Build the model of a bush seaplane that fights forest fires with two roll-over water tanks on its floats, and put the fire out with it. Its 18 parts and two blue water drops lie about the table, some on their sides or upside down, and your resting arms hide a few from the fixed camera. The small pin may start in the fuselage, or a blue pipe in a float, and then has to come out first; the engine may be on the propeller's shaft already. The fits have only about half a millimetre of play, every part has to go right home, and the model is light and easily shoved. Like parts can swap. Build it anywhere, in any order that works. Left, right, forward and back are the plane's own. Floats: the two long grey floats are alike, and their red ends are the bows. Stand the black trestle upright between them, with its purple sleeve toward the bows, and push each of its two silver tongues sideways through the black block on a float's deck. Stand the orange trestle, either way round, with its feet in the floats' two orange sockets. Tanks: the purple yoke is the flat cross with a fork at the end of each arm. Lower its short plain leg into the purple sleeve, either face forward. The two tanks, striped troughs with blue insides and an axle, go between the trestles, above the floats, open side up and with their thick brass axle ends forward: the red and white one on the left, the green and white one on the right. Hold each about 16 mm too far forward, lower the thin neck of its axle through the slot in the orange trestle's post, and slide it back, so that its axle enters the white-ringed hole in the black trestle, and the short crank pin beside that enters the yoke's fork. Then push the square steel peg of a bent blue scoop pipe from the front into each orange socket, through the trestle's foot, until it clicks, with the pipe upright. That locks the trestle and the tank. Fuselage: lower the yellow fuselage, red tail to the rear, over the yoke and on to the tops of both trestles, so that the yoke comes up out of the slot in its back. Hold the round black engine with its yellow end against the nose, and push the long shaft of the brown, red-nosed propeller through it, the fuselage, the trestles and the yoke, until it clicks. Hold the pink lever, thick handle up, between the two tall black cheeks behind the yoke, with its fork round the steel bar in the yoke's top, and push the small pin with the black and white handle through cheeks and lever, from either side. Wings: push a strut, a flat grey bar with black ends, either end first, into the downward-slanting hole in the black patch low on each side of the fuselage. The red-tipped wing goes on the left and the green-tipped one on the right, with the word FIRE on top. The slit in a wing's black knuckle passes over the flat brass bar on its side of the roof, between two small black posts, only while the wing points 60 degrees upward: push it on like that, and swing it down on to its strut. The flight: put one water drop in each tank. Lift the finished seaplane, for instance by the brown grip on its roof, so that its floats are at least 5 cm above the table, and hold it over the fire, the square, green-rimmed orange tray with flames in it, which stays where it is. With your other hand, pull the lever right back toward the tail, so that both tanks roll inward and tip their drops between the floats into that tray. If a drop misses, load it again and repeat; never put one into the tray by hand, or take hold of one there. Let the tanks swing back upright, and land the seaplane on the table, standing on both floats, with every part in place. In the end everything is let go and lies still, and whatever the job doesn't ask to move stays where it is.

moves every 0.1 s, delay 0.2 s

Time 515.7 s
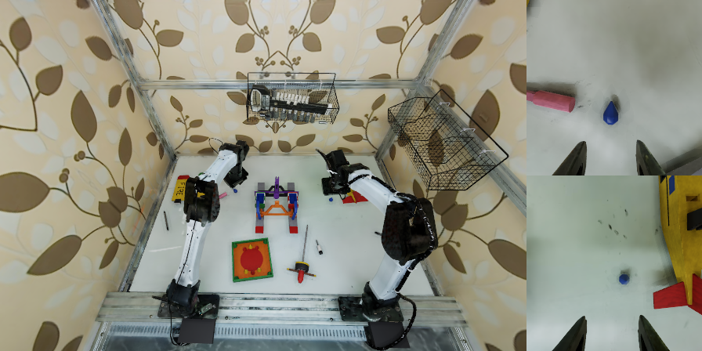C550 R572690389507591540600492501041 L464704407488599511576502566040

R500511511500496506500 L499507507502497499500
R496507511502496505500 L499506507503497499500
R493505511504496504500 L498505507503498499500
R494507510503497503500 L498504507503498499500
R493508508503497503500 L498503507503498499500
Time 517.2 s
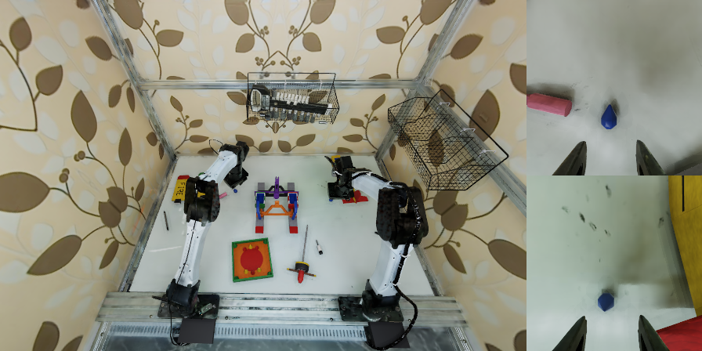C550 R579707393501595532600500499041 L464705408488599512575501566040

R492498500 L501498503
R492498500 L501498502
R492498500 L500498502
R492498500 L501498502
R492498500 L500498502
R492498500 L501498502
R493499500 L500498502
R495498499 L500498502
R496498500 L501498502
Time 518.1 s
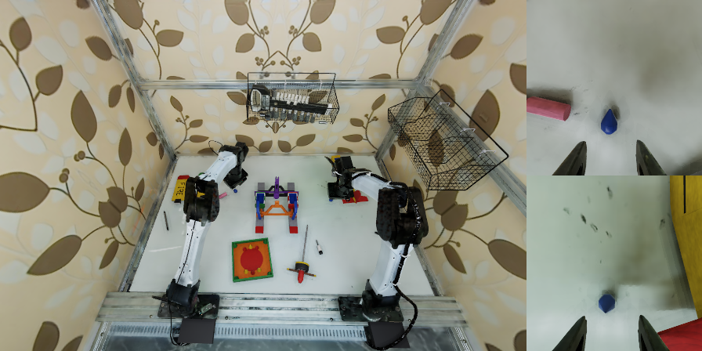C550 R579707393500595532600500500041 L463706408488599512574501567040

R496497500 L501498502
R496496500 L501498502
R496497500 L500498502
R496497500 L501498502
R496497500 L501498502
R496497500 L500498502
R496497500 L500498501
R497497500 L500498501
R497496500 L500498501
R499496500 L500498501
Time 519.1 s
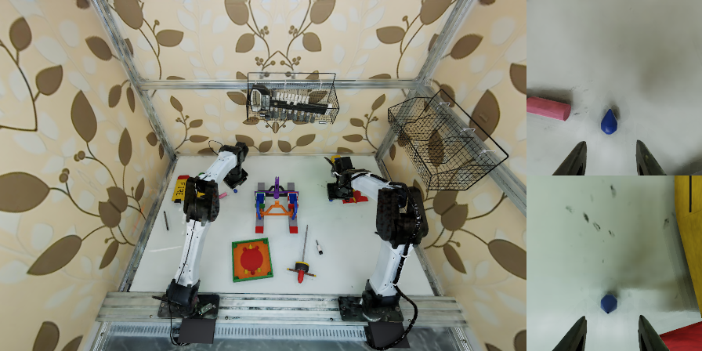C550 R578707393499595532600500501041 L463706408488599512574501567040

R500496500 L500498501
R500496500 L500498501
R500496500 L500498501
R500496500 L500498501
R500496500 L500498501
R500496501 L500498501
R500496501 L500498501
R500496501 L500498501
R498499502 L501501501
R497502503 L503503501502500500500
R496509504502499499500 L504509500
R496516504 L504514499502501501500
R497515503 L505506501503501501500
R499516503 L505503503504501500500
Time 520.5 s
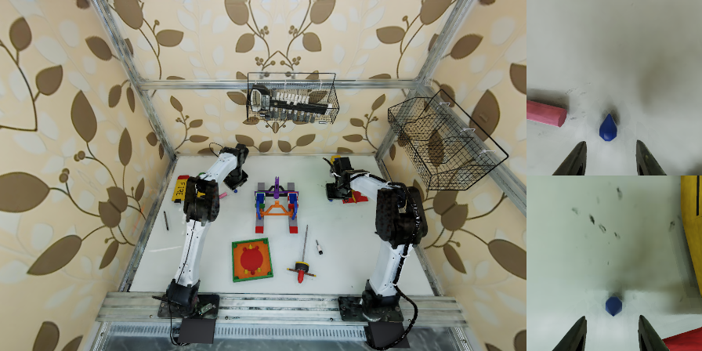C550 R577708393499594534600501502041 L463710408488599511574501567040

R500515503 L504501504504501500500
R501516502 L503502503504501501500
R501514502 L503498503504501501500
R501512501 L502497504504501501500
R501510501499500499500 L501499502
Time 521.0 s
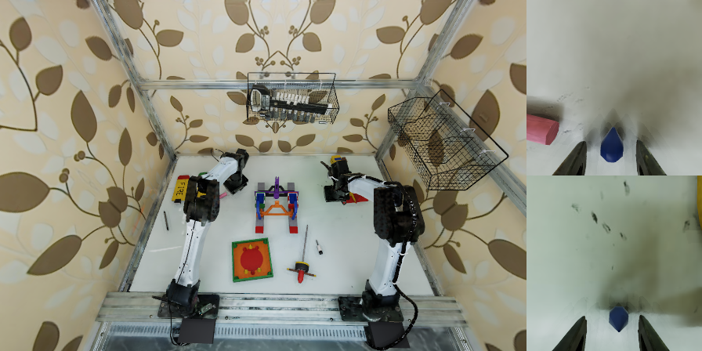C550 R576713394498594534600501503041 L463716407488599511574501567040

R501510500 L500501502502500501500
R502510500 L500502502
R502509499 L500503501
R502507499 L501505501
R502507499 L501505501
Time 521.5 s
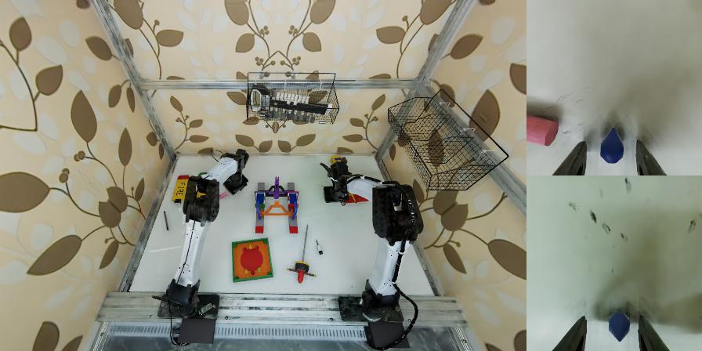C550 R576714394498594535600501503041 L463716407488599512574501567040

R502506499 L501505501
R502506499 L501505501
R502506499 L501505501
R502507499 L501505501
R502506499 L501505501
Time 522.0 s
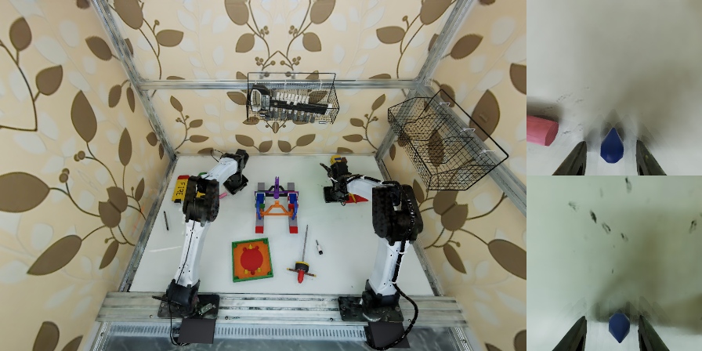C550 R576714394498594535600501503041 L463716407488599512574500567040

R502506499 L501505501
R501505499 L501505501
R502504499 L501505501
R502504499 L501505501
R502504499 L501505501
R502504499 L501505501
R502505499 L501505501
R501504499 L501505501
R501503499 L501505501
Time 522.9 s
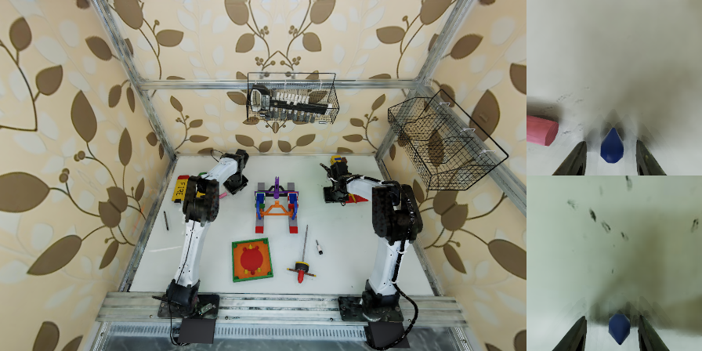C550 R576715394498594534600501503041 L463716407488599512574500567040

R502502500 L501505501
R501502500 L501505501
R501502500 L501505501
R501502500 L501505501
R501501500 L501505501
R502501500 L501505501
L501505501
L501505501
L501505501
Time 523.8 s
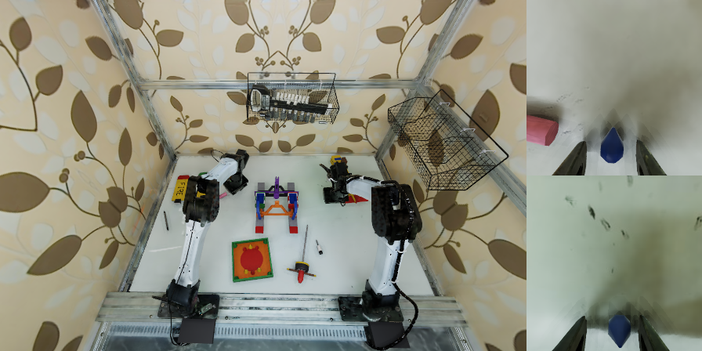C550 R576715394498594534600501503041 L463716407488598513574500567040

L501505501
L501505501
L501505501
L501505501
L501505501
L501505501
L501505501
L501505501
L501505501
L501505501
L501505501
L501505501
L501505501
L501505501
L501505501
R499500500499500500495 L501505501500500501495
R499500500499500500495 L501505501500500501495
R500500500499500500492 L501505501500500500492
R500499500499500500492 L502504502500501500492
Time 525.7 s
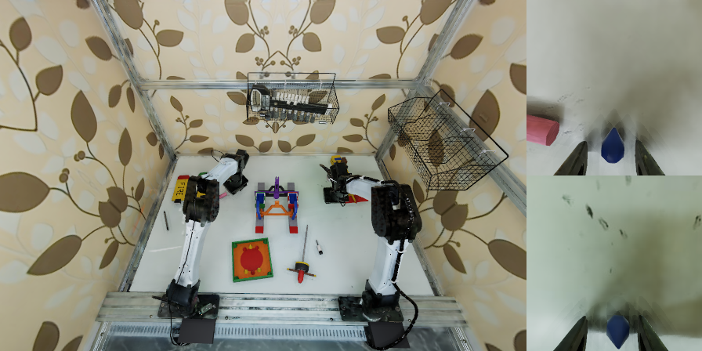C550 R576716394499594533600500503037 L463716407487598513574501567036

R500499500499500500492 L502504502500501500492
R500499500499500500492 L503504503501501499492
R500499500499501500492 L504504503501501499492
R500499500499501500492 L504505502500501499492
R500499500500501500492 L505505503501501498492
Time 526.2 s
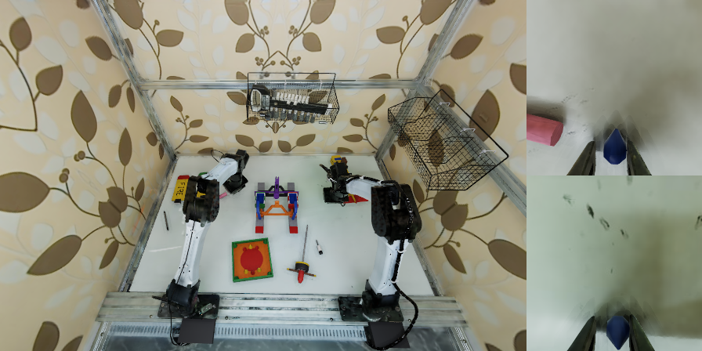C550 R576716394499594533600500503023 L462716406486598512574502567022

R501499500500501500492 L505504504501501498492
R501499500500501500492 L506505504501501498493
R501499500500501500493 L506505504501501498495
R500499500500500500495 L506504504501501498495
R500499500500500500495 L506504504501501498506
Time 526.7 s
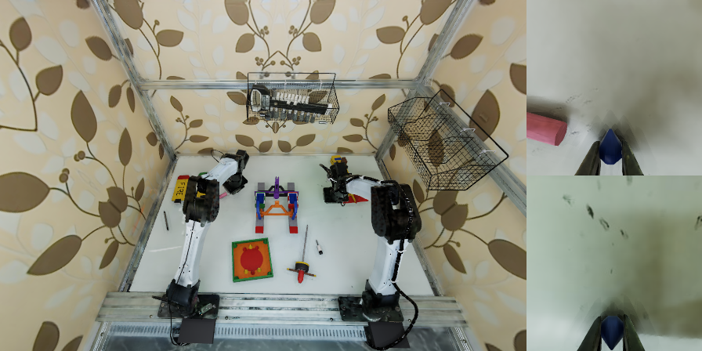C550 R576716394499594533600500503016 L462716406485598512574503567016

R500499500500500500506 L506504504
L506505504
L506504504
L505504504
L505504504
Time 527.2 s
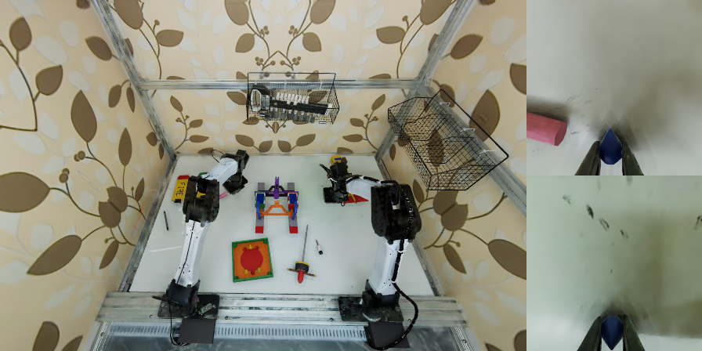C550 R576716394499594533600500503016 L462716406485598512574503567016

L505504504
L506504504
L505504504
L505504504
L505504504
L506504504
L505505504
L505504504
R500497498499500500500 L504501502
R500495497 L504499500499500498500
R499485497498499500500 L507488497498499497500
R497476497498497499500 L509478494497498496500
R492466501498491498500 L516467487495493494500
R486461503498486498500 L519459479493488492500
R479461504498480497500 L526459471491484489500
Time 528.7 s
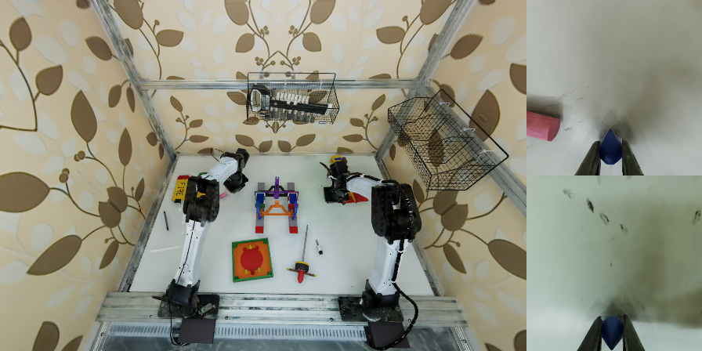C550 R576714393499596529600499504016 L463713407488599513573500568016

R474466502497477497500 L530461465489482487500
R478479497496481498500 L523467469490485490500
R478485495495480498500 L523462470491484489500
R477489493493479498500 L525457470491483488500
R480493495494482499500 L520461474493486490500
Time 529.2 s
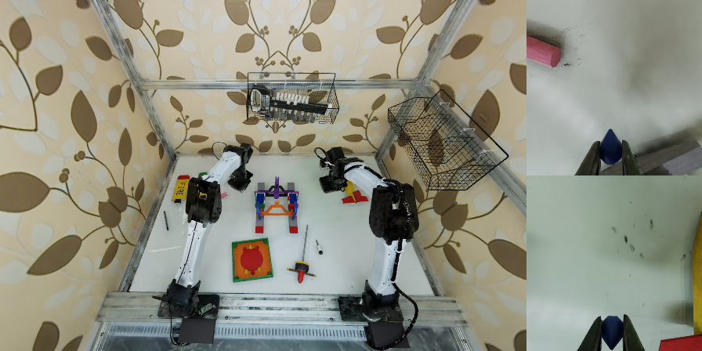C550 R570699398498595530597495525016 L473705401500600504560497580016

R477490494494480499500 L523455473494485489500
R475489492493478499500 L526451471494483488500
R479492494494482500500 L521453475495486490500
R476489492494480500500 L523452475495486489500
R475488488493478499500 L525452474495485488500
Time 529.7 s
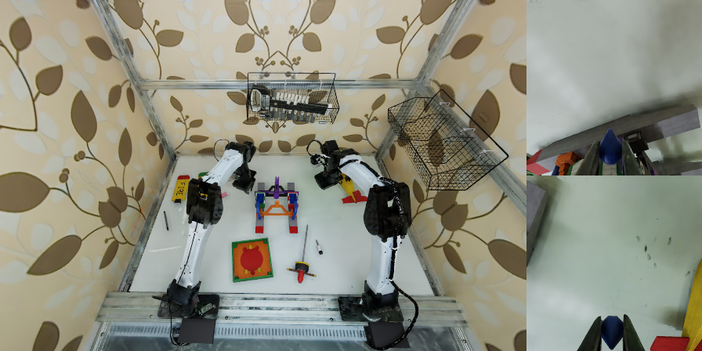C550 R562692399495597525587492548016 L482698394513599496543498590016

R471484487493474499500 L524460474495486488500
R469482485493472499500 L522467475496489490500
R470483481493472499500 L515479480497493493500
R472485479492472499500 L509488486498496496500
R473486476492471499500 L504488490499498498500
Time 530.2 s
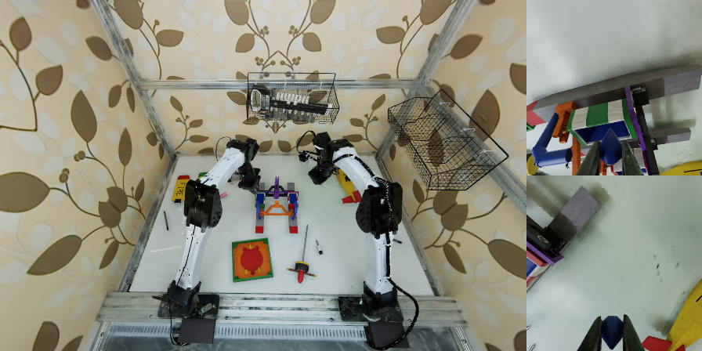C550 R554685398492598521573491568016 L490691389524597494531498595016

R473486476492471500500 L501484491
R473492477493471500500 L501480492
R472498478493471500500 L501480491
R472510478493471500500 L501479491
R471518480494471501500 L501479491
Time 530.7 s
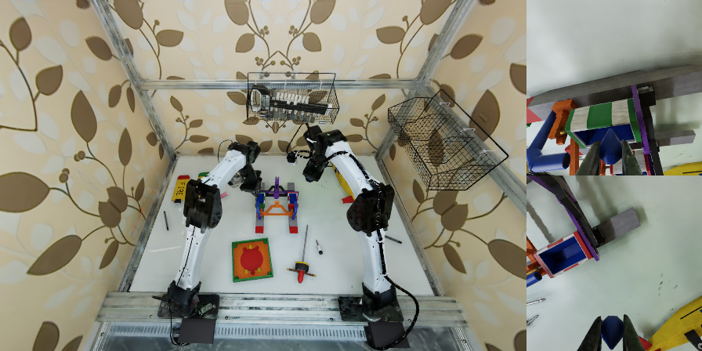C550 R544676393489598514543492590016 L491694388525596493528500596016

R473523481494473501500 L500479491
R475525483495476502500 L500479491
R479522488496481502500 L500481491
R482521491497486503500 L499484491
R485518494498490503500 L499486491
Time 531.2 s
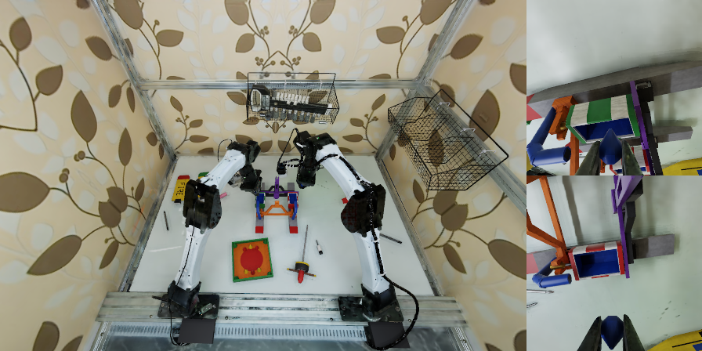C550 R537681388488599506516496599016 L491692388526596494528498596016

R487518494497493503500 L499487491
R487514495498494504500 L499487491
R487512495498495504500 L499487491
R489513493497496503500 L499487491
R490512493497497503500 L499487491
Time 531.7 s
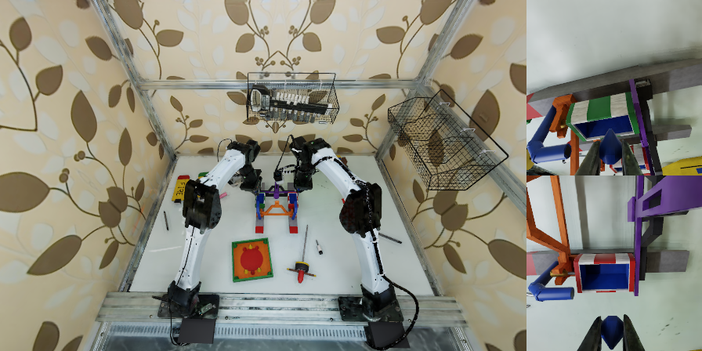C550 R534686386488599504506497600016 L491692388526596494528498596016

R490512493497498503500 L499488492
R491509493497499503500 L499492494
R492506494498499503500 L499497497
R492504494498499503500
R493503494498499503500
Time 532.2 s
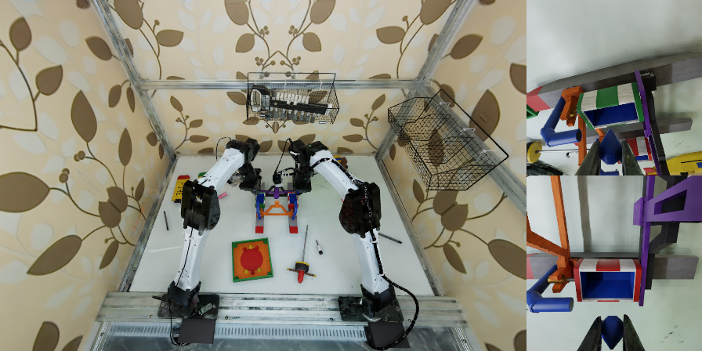C550 R533690386488599503504498600016 L491688386527596494528498596016

R492502494498499503500
R493502494498499503500
R493502494498499503500
R493502494498499503500
R493502494497499503500
R493502493497499503500
R493502493497499503500
R493502494498499503500
R493502494498499503500
R493502494497499503500
R493502493497499503500
R493502493497499503500
R493502494498499503500
R493502494498499503500
R493502494497499503500
R493502493497499503500
R493502493497499503500
R493502494498499503500
R493502494498499503500
R493502493497499503500
R493502493497499503500
R493502493497499503500
R493502493497499503500
R493502494497499503500
R494502494498499503500
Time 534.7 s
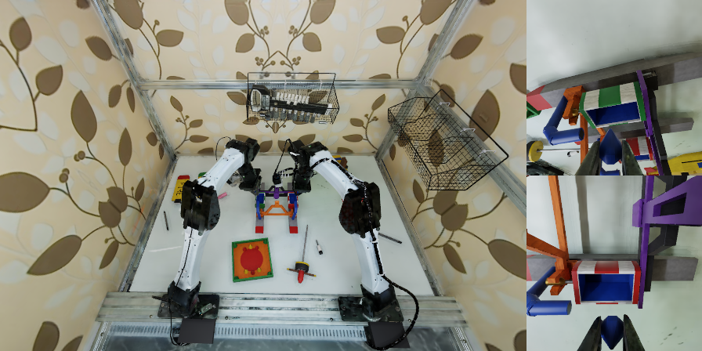C550 R533690386488599503504498600016 L491688385527596493528499596016

R496502495
R498502496
R497498498
R497497499
R497497499
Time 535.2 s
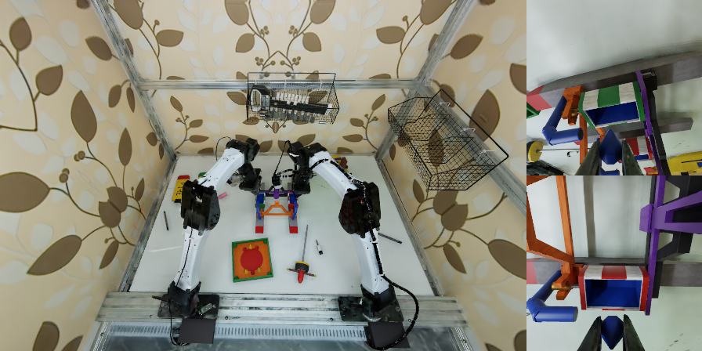C550 R532691385486599500504500600016 L491688385527596493528499596016

R497497499
R497497499
R497497499
R497497499
R498497499
R499497499
R499497499
R500497499
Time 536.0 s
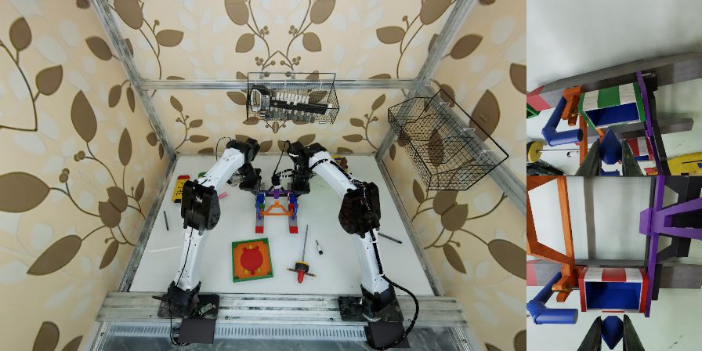C550 R531691385485599500504500600016 L491688385527596493528499596016

R499500500 L502501500
R498502502 L503503501501499500500
R496508502502500500500 L505508502
R495514502 L506512501
R495518502 L506517498
R496514504 L505519496
R498509505 L504516497
R499510504 L503514497
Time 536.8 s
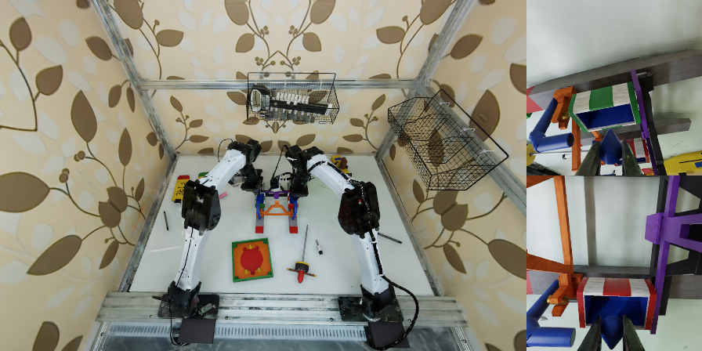C550 R530696384485599500502500600016 L493690386528596495528497596016

R499510502 L502513498
R499509502 L501513496
R500507501 L501512496
R500505502500501499500 L502513496498499501500
R501504501 L501511496
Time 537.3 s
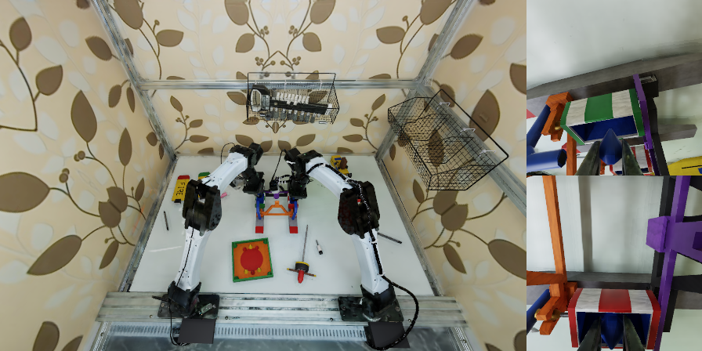C550 R529700385485599501502499600016 L494695386528596495528497596016

R501503501 L501510495
R501503501 L500510494
R501503501 L500509493
R501503501 L499507494
R501503501 L499506495
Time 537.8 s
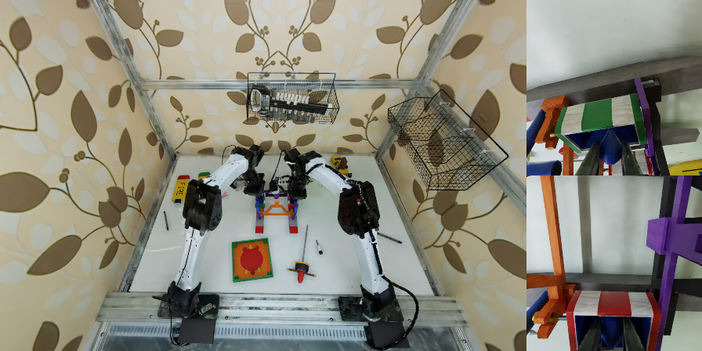C550 R529700385485599501502499600016 L495697386528596495527497596016

R501502501 L499504495
R501502501 L499504495
R501502501 L499504495
R501502501 L499504495
R501501502 L499504495
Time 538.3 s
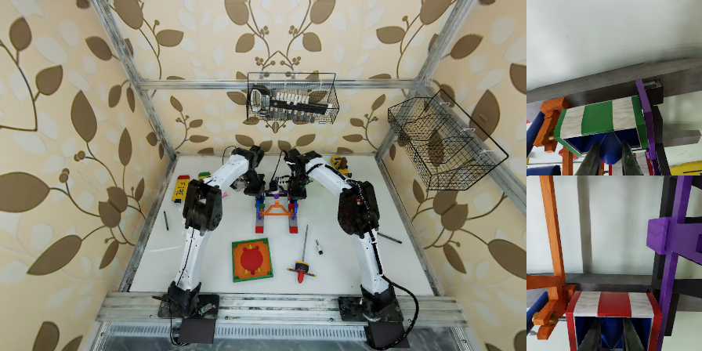C550 R529700385485599501503500600016 L495697386528596495527497596016

R501501501 L499504495
R501501501 L499504495
R501501502 L499504495
R501501502 L499504495
R501501502 L499503495
R501501502 L499502497
R501501502 L499500498
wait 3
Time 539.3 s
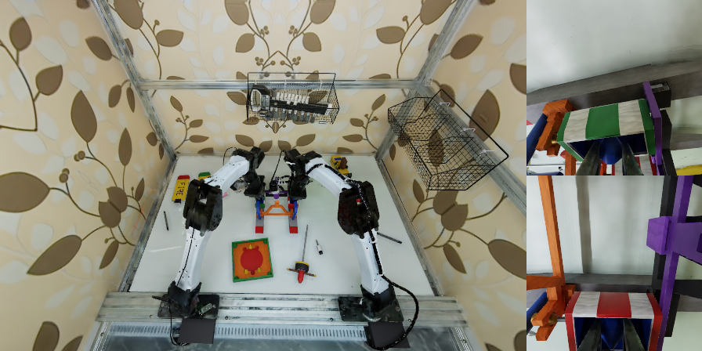C550 R529700385485599501503500600016 L495698385527596494527499596016

hold
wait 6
R500500500500500500514 L499498499500500501514
R500500500500500500509 L499498499499500501509
R502497499 L497496499
R504494498499501499500 L496493499
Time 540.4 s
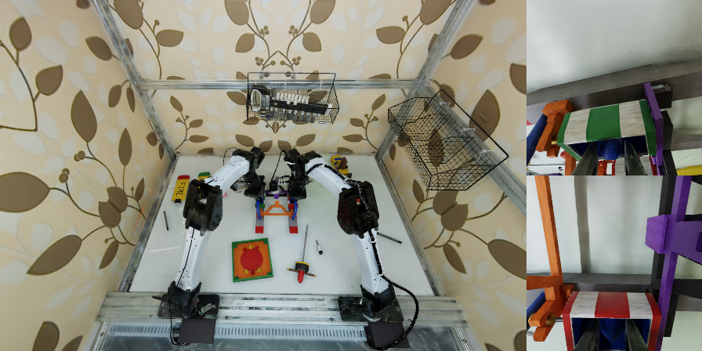C550 R529701385486599501503499600027 L495699385527596493527500596028

R506486498 L494485501
R508478497 L493477501500500500500
R510471496 L491467504
R511466494 L490461506
R510467496 L490467506
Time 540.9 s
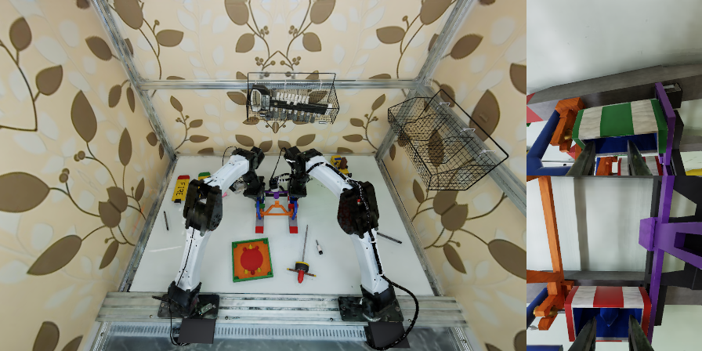C550 R529696386486599502503498600025 L494695383526596491526502596026

R509473497499500500500 L491475505501501500500
R509487494 L493488502
R508498493496500498500 L495497500
R507501493496500499500 L496502501
R505501495 L497502503
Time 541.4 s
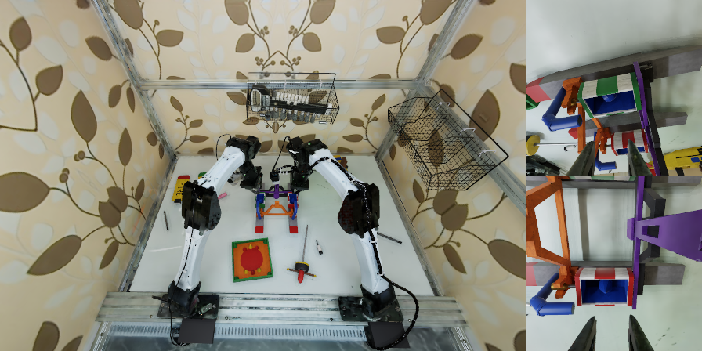C550 R530686387485599504504496600025 L492685385527596494526499597026

R505501497 L498502504
R505501497 L498502505
R504501497 L498502505
R504501497 L498502505
R504501497 L498502504
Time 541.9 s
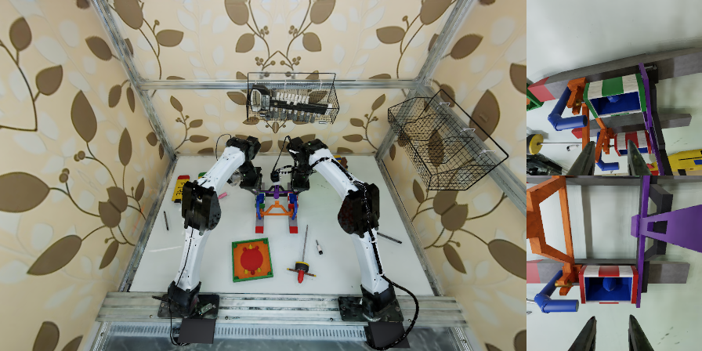C550 R531686386485599503504497600025 L492685385527596493526500597026

R504501497 L499502504
R504501497 L499502504
R504501497 L499502504
R504501497 L499502503
R502501497 L498503503
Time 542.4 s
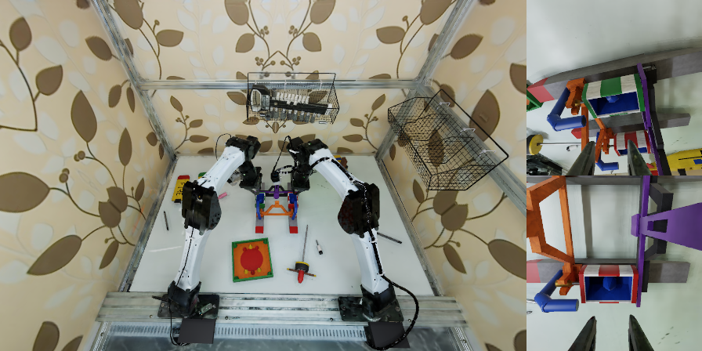C550 R531686386485599503504498600025 L492685385527596493526500596026

R501501497 L498503503
R500500497 L498503503
R500500497 L499503503
R499501497 L499502503
R499500498 L499502503
R499500498 L499502503
R499500498 L499502503
L499502503
L499501502
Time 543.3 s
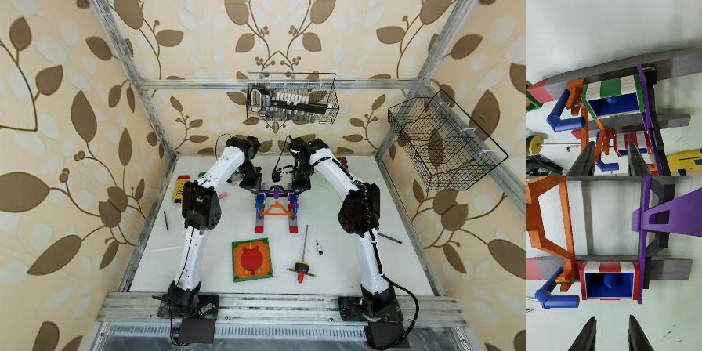C550 R532686386486599502505499600025 L492685385527596493527500596026

R499500498
hold
hold
hold
hold
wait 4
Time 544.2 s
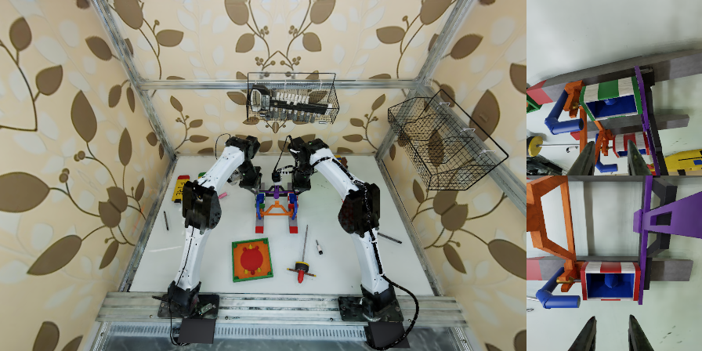C550 R532686385485599502504499600025 L491685386527596493527500596026

hold
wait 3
R505499499500502500500
R510499498499505501500
R522497494497512502500
R532489494497518504500
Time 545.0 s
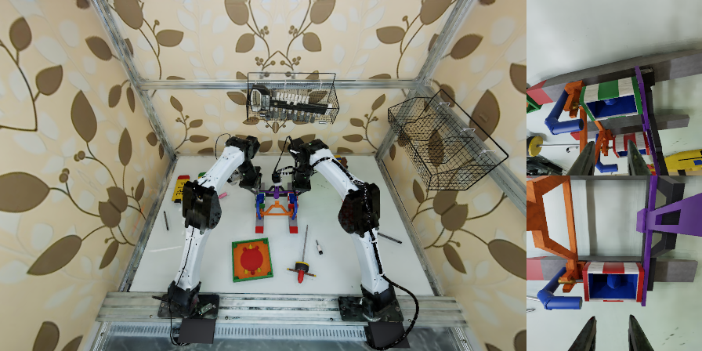C550 R532688384486599499504501600025 L491685386527596493527500596026

R537482492498522505505
R538481491499524505505
R525484493500518504500
R522489491499518504500
R525492489498519504500
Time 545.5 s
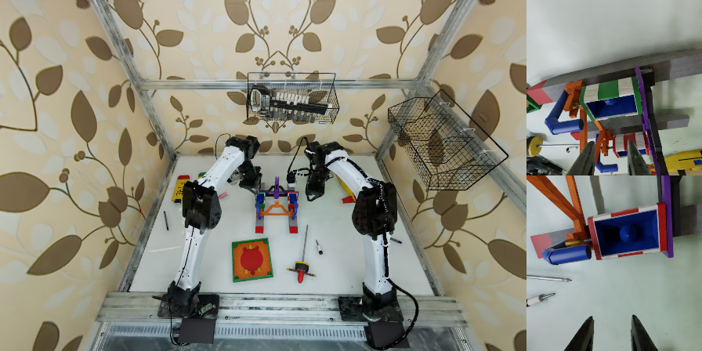C550 R547689379484598492525511596029 L491685386527596493527500596026

R520493489499516504500
R524491490500519504500
R525491490501521504500
R525493499503523504505
R524494513506525503505
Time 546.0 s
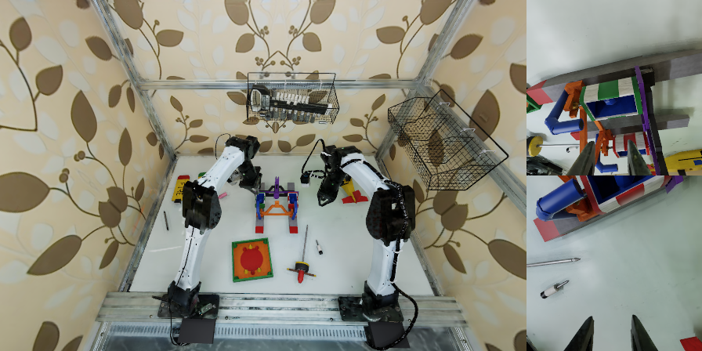C550 R559689371480597489546520587029 L491685386527596493527500596026

R518494533511523502500
R514496544513522502500
R510495544513518501500
R511495549514518501500
R513496554514518501500
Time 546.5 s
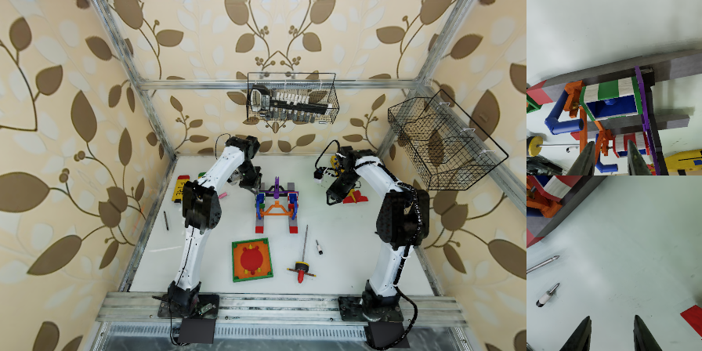C550 R567689376476597499565517574034 L491685386527596493527500596026

R513498551513517500500
R516497552514517500500
R518495553514518500500
R518494550514517500500
R521493553515518500505
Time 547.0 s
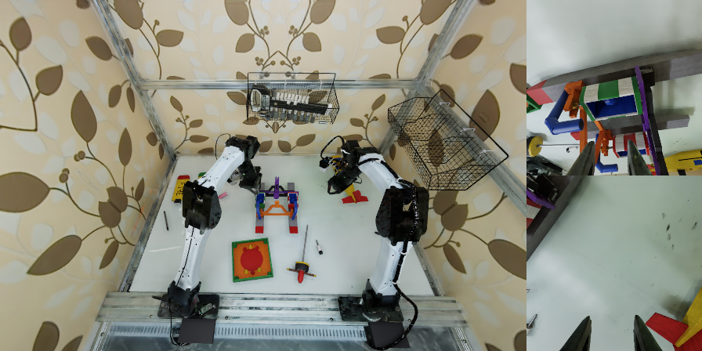C550 R572689391476596516579509561034 L491685386527596493527500596026

R523493553515519500505
R521492550514517500500
R524490552515518500500
R525489552516519501500
R523489548515517501500
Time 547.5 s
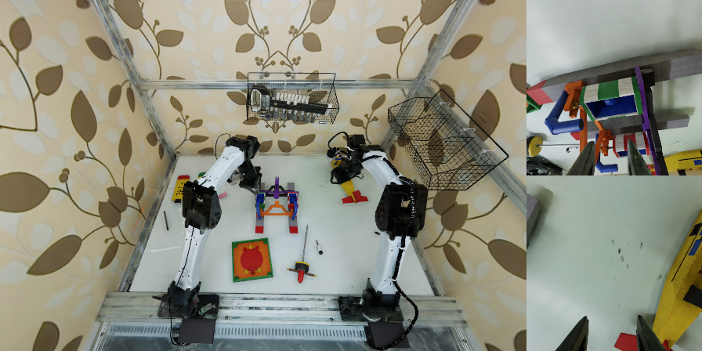C550 R579689405479593531588505546038 L491685386527596493527500596026

R526487549516518501500
R529485551517519501500
R526485548516517501500
R528485547516517501500
R526486544516516501500
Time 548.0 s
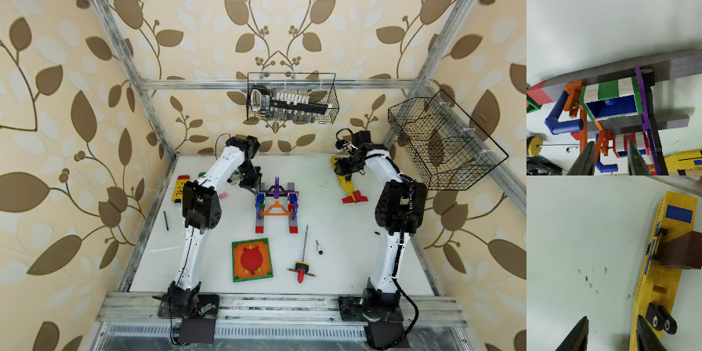C550 R586688416483588544595502532038 L491685386527596493527500596026

R525486542515515501500
R521486535513512501500
R518489532512510500500
R515493529511509500500
R514495528510508499500
